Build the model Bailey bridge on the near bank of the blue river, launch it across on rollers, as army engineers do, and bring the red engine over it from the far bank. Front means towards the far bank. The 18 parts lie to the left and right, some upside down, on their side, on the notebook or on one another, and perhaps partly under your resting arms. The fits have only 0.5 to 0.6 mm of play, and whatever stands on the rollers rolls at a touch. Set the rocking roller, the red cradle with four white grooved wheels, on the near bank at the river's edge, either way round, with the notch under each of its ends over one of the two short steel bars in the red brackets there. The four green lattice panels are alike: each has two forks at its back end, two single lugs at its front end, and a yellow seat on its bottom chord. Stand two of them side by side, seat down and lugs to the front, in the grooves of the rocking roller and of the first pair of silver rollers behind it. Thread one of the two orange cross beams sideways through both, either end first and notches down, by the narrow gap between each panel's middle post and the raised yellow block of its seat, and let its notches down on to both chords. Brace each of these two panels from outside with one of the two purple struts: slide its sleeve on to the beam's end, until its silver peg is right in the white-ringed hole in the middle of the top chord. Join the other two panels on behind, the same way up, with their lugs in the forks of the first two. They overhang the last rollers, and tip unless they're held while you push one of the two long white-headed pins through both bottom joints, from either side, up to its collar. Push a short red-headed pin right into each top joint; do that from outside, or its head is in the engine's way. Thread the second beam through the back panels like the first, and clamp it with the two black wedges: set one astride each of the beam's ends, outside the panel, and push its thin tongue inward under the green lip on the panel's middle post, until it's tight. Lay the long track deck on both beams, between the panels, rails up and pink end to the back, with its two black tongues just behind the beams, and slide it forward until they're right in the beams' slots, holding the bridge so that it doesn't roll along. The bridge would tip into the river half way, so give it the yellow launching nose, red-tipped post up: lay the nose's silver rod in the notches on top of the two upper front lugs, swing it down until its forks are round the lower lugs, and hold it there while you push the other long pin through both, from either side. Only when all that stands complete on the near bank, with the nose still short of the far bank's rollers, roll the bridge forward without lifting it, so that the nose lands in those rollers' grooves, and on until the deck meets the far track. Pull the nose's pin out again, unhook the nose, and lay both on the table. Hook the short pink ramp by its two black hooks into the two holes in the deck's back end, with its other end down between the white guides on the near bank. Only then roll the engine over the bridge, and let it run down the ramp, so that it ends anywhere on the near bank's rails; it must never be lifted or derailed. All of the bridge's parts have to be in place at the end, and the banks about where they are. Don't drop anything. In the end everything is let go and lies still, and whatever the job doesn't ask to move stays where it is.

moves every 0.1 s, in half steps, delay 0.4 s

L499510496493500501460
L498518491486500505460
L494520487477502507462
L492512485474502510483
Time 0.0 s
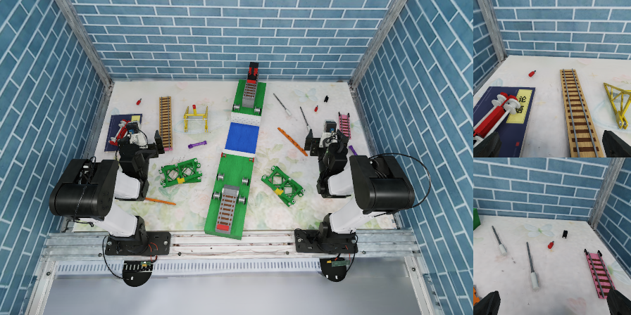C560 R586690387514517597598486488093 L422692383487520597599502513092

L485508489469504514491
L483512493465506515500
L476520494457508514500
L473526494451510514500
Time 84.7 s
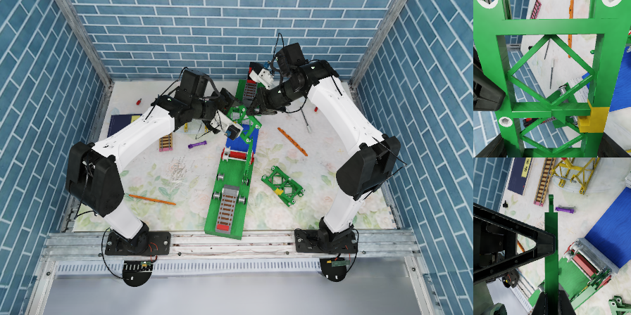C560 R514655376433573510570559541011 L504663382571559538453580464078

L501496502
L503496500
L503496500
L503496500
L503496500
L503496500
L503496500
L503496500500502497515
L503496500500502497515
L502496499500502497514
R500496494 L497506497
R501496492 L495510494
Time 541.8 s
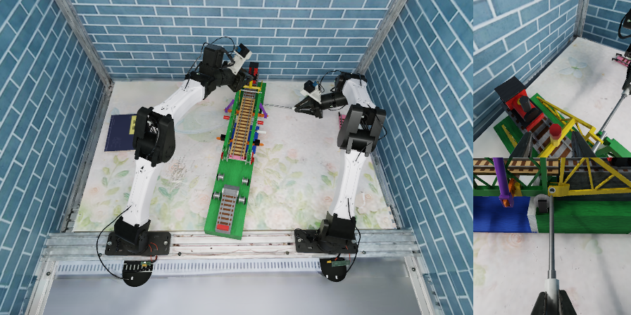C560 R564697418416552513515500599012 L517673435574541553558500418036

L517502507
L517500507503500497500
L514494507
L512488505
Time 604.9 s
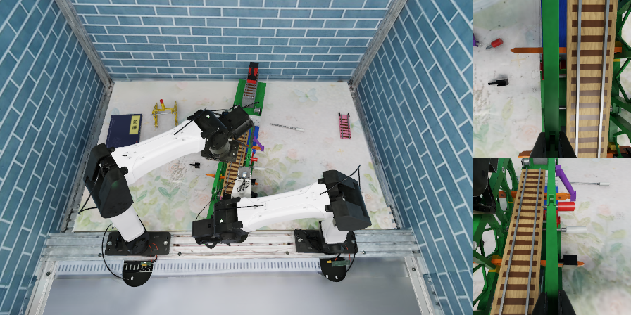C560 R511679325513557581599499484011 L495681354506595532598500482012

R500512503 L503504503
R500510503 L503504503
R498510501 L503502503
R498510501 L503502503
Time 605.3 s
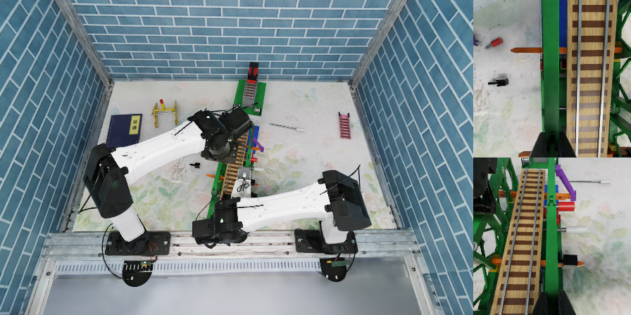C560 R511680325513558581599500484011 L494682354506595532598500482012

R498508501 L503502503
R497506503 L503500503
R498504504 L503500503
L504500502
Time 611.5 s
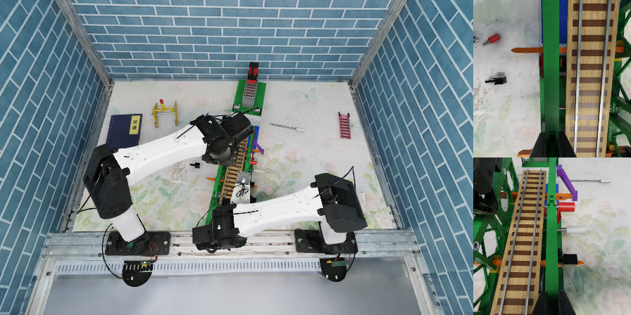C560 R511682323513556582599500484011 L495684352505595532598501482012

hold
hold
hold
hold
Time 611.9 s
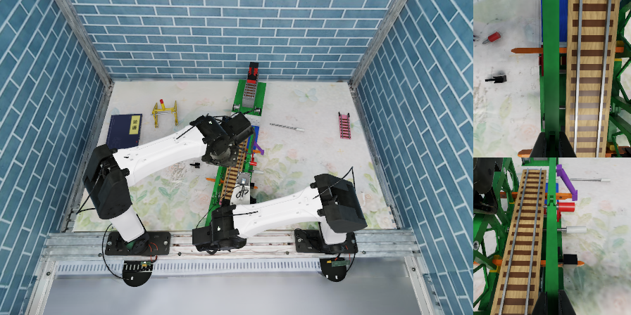C560 R511682323513556582599500484011 L495684351505595532598501482012

hold
hold
hold
R500500500
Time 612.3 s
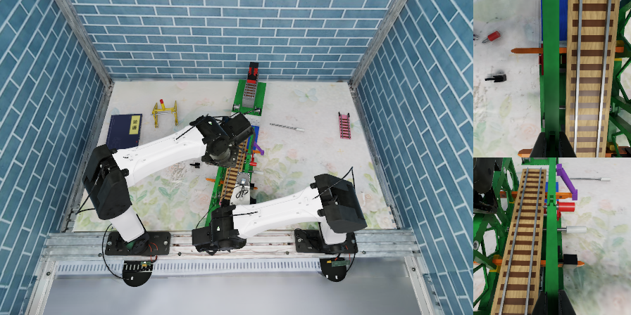C560 R511682322513557581599500484011 L494684351505595532598501482012

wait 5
R500500500500500500516
R500500500500500500516
R500500500500500500513
hold
hold
hold
R503500500
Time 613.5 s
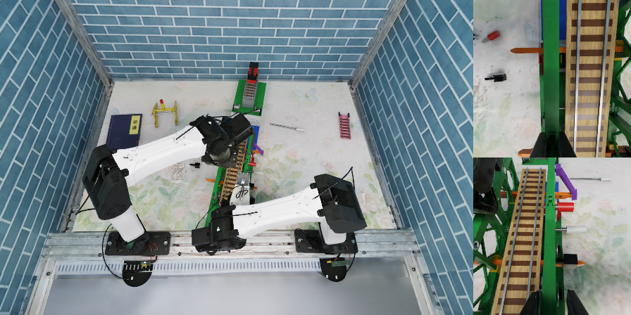C560 R510682322513557581599500484026 L494684351505595532598501482012

R506498500
R506494498
R506488495499500498500
R504472486497498497500
R501456480496494498500
R499448477497486505500
R501448480496480511500
R522456494498470510500
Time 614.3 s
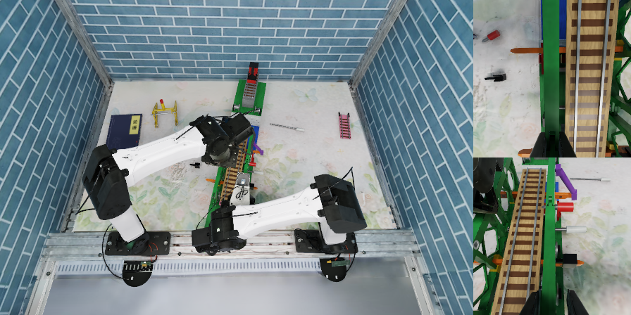C560 R510682322513557581599499485026 L494684351505595532598501482012

R536466511498462507500
R549484523501456502500
R542490527504454502500
R533496529506454500474
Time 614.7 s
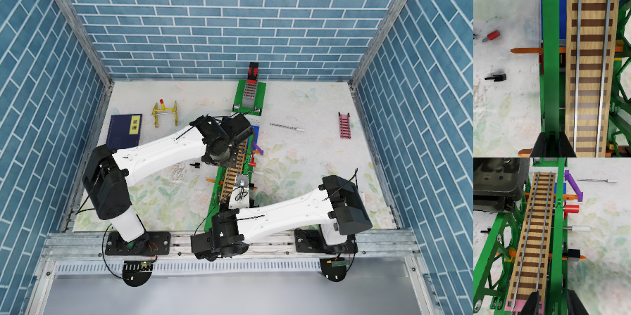C560 R509676318505558581600503491026 L494684351505595532598501482012

R526496530507454502474
R522498531507456502491
R519502528507456502500
R515506527504456502500
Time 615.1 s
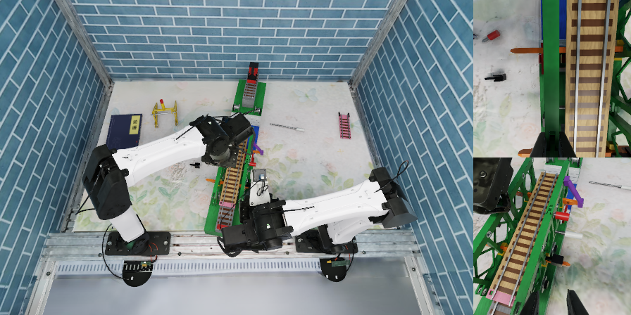C560 R519674320489561579599504512017 L494684351505595532598501482012

R511508522503454500500
R507510520503452500500
R503510519504450502500
R502512517504448505500
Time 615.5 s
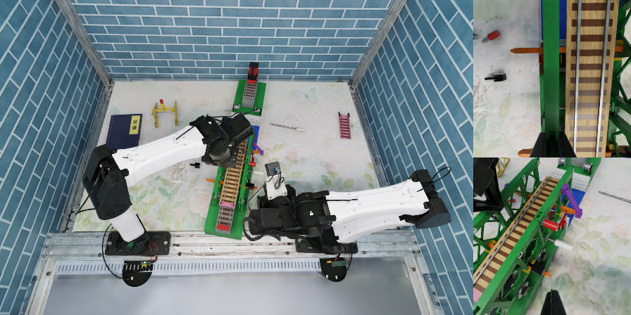C560 R527675325475559576595502530000 L494684351505595532598501482012

R498510515504446505500
R489506512507444508500
R482502510509442508500
R477504507509442508500
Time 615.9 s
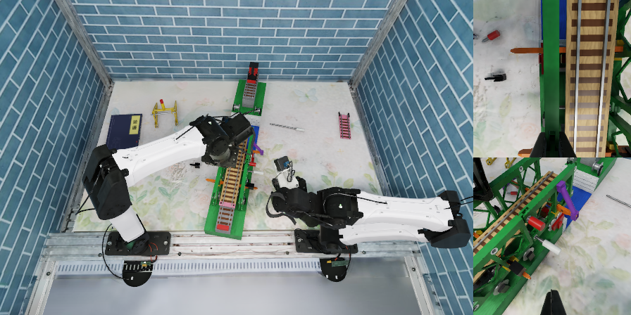C560 R534678330464561571590501545000 L494684351505595532598501482012

R474498507512442511500
R471494507515440514500
R471492507517438514500
R471494509520436514500
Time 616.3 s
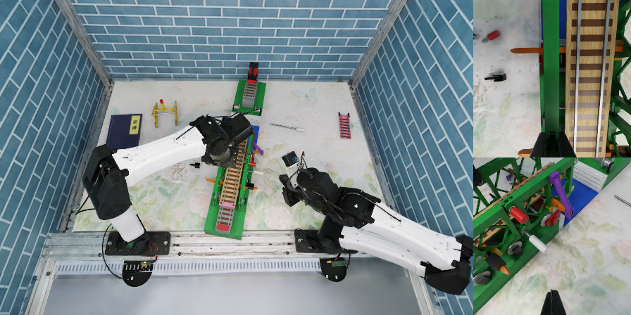C560 R540682335455563564582501557000 L494684351505595532598501482012

R469498514520432514500
R469506516522430513500
R469508519526428514500
R466508519527426516500
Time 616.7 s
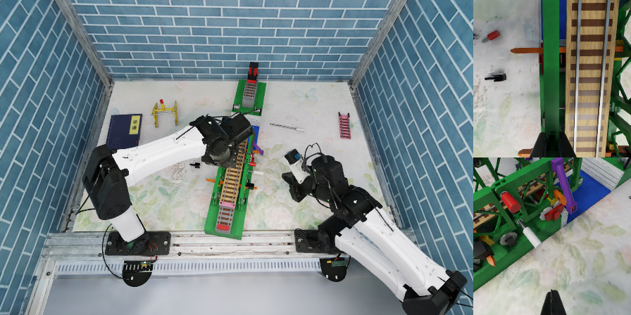C560 R543686338446564555573503569000 L494684351505595532598501482012

R465508520530428516500
R459502517531434518500
R457488521536442519500
R464472523538458520500
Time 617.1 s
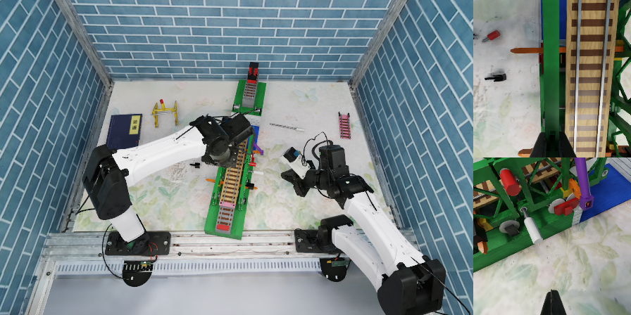C560 R543693341434566537555507583000 L494684351505595532598501482012

R467470523533470516500
R470474521527478516500
R473476521522482513500
R470474518519486513500
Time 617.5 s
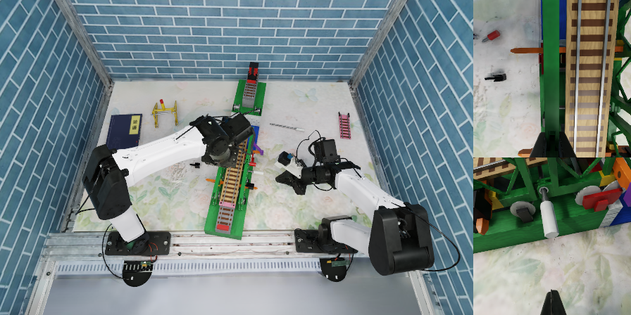C560 R540701342426565516530511595000 L494684351505595532598501482012

R468470515517488514500
R468470515517490514500
R471472512515494514500
R475474511512494514500
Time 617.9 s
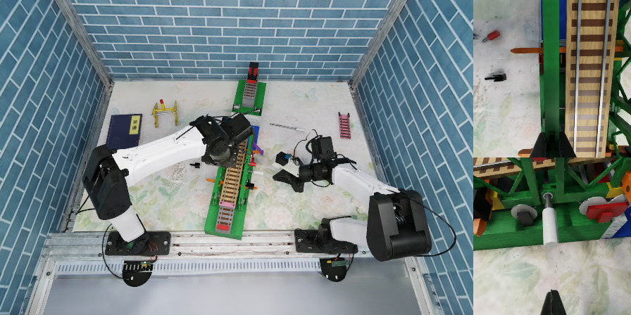C560 R538702343424563514523507597000 L494684351505595532598501482012

R479476510511496512500
R485478510511496512500
R487478509509496511500
R488480508509496511500
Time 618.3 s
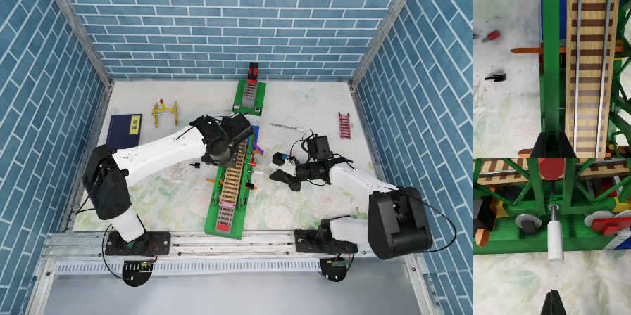C560 R535701344422562513519504598000 L494684351505595532598501482012

R488480508509498511500
R490480506509496511500
R491484502505496509500
R494488500504498507500
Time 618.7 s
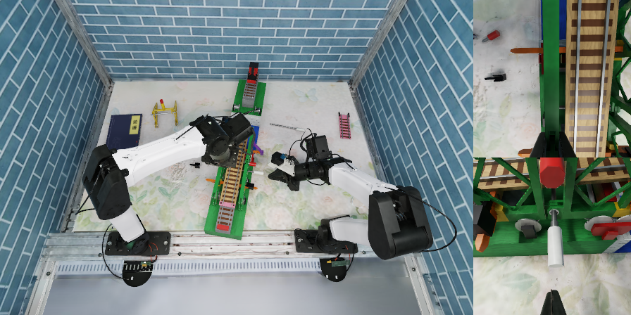C560 R534701344422561513519503598000 L494684351505595532598501482012

R497492500
hold
hold
R502504496
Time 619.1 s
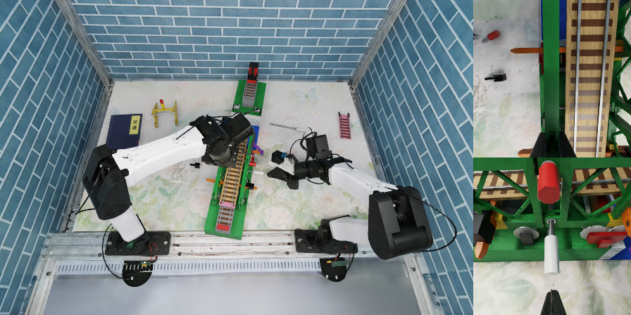C560 R533699345420558514518501598000 L494684351505595532598501482012

R503506497
R503506497
R503506497
R503506497
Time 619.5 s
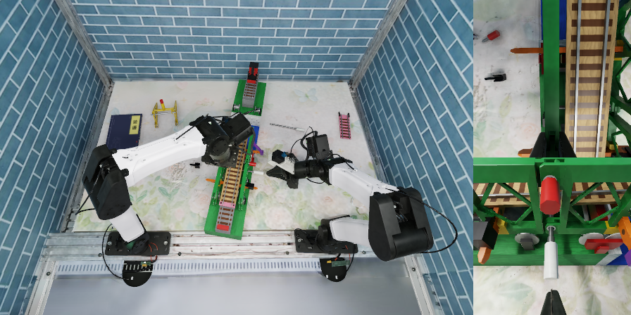C560 R532698345419556514517500599000 L494684351505595532598501482012

R502504499
hold
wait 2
R498502501
R495500504
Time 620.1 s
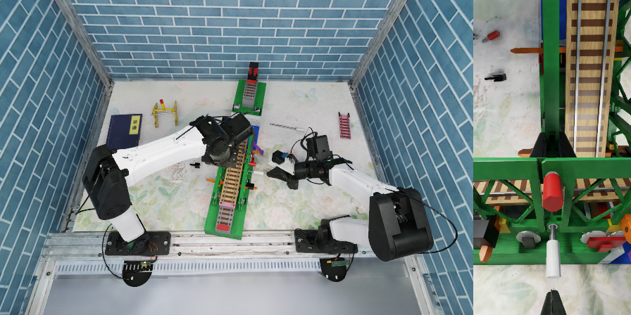C560 R532698345419556514517500598000 L494684351505595532598501482012

R492500507
R490500506
R487502506
R487502506
R488504508
R491504508
R492504509
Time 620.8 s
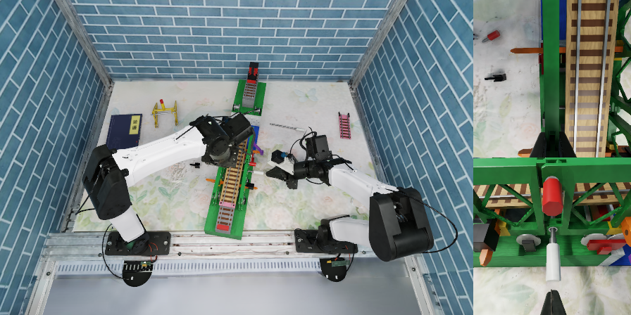C560 R531698345418556514517501598000 L494684351505595532598501482012

R492504509
R491504508
R491504508
R491504508
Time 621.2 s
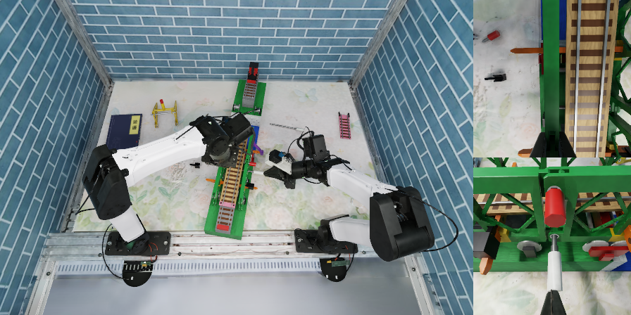C560 R530697345418555514517501599000 L494684351505595532598501482012

R492504509
R494504508
R492504507
R495504507
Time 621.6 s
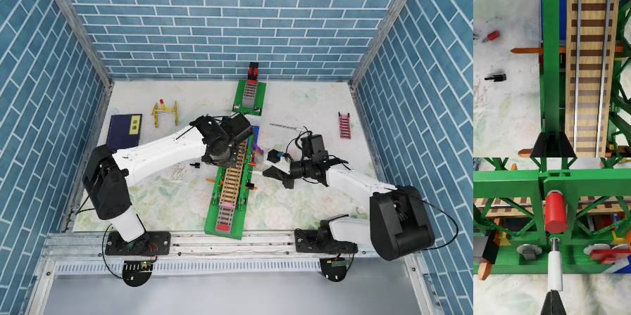C560 R528698345418556513517501599000 L494684351505595532598501482012

R497504505
R498504507
R500504506
R500504506
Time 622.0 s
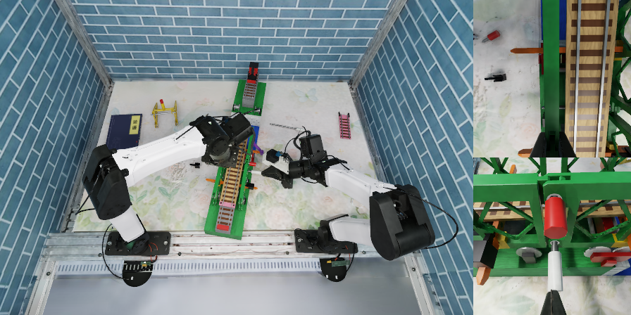C560 R527698345418556513517501599000 L494684351505595532598501482012

R498502504
hold
hold
hold
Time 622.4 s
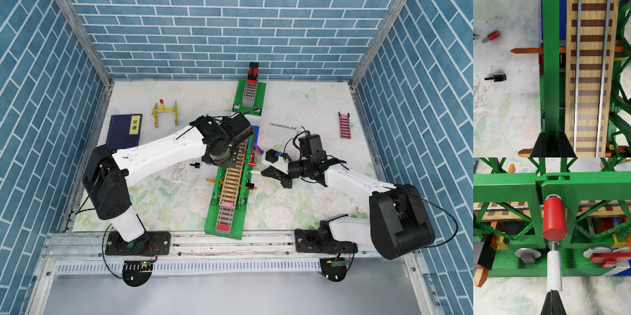C560 R527698345419556514518501598000 L494684351505595532598501482012

hold
R503498500
R506500498
R512500495497498500500
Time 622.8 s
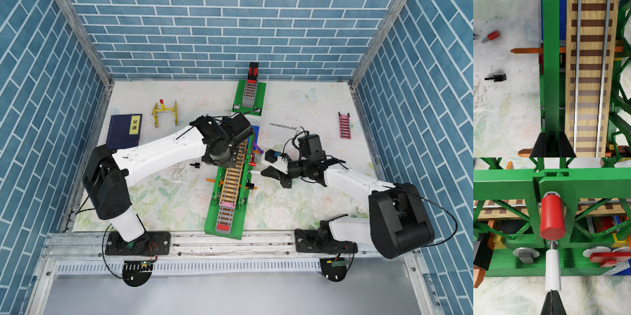C560 R527698346419557514518501598000 L494684351505595532598501482012

R518502493
R525496489496498498528
R529488488494498500528
R527460498499496498519
R524434509502496499500
R515412535507498499500
R508410549507498496500
R498434549505498496500
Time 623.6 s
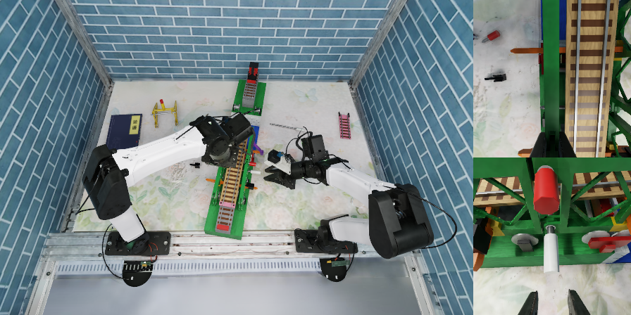C560 R531700346421560514520503598027 L494684351505595532598501482012

R493464541500498494500
R495490528499500493500
R496494522500500494500
R496492517
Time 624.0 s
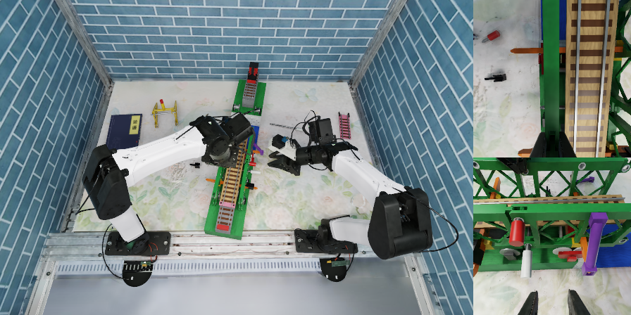C560 R532686354422559519520496598027 L494684351505595532598501482012

R492492515
R491496514500500497500
R489496515
R489494518
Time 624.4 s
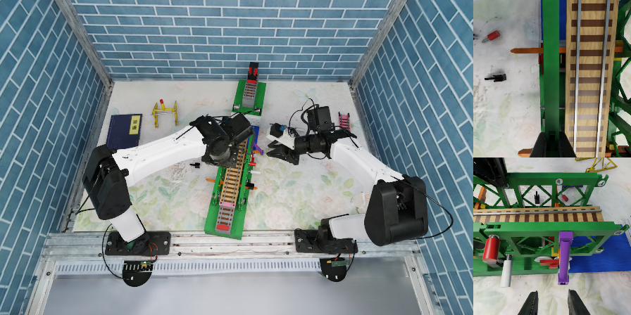C560 R532683360423561520521495598027 L494684351505595532598501482012

R490492516503502497500
R489496512
R489498509
R492498509
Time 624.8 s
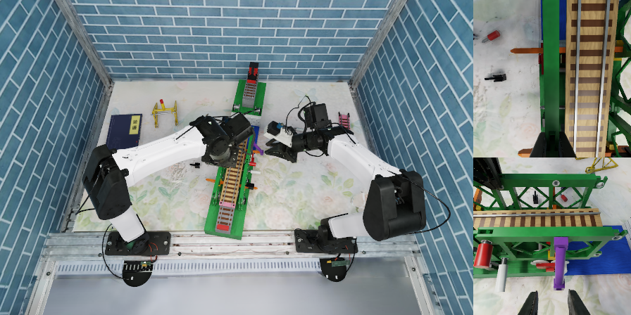C560 R530683362424562519520495598027 L494684351505595532598501482012

R497498508
R500496506
R498496504
R500496503
